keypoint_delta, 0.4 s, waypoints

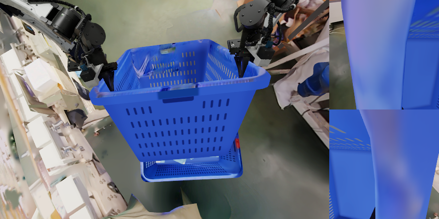R -232 526 181, 24 53 -81, -97 10 -22, 9. L 231 531 226, -7 52 -85, -99 -11 2, 9. Camera 1632, -7 98 21, 100 7 0

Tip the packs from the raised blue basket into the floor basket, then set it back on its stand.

R498550501475542525493538531 L501550505517542529499538531
